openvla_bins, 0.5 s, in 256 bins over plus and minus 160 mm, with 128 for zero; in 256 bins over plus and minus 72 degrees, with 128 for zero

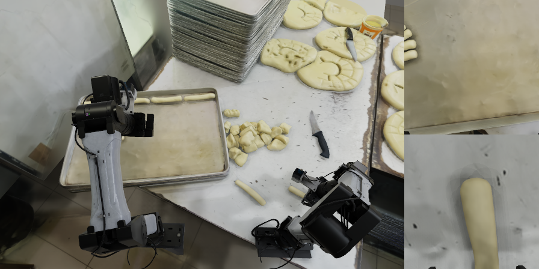R 405 237 848, -17 42 89, 66 -63 42, 60. L -205 -25 690, 4 4 100, 100 1 -4, 95. Camera 894, -1 -52 -86

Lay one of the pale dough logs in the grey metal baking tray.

128 133 137 128 128 128 161 128 128 128 128 128 128 255
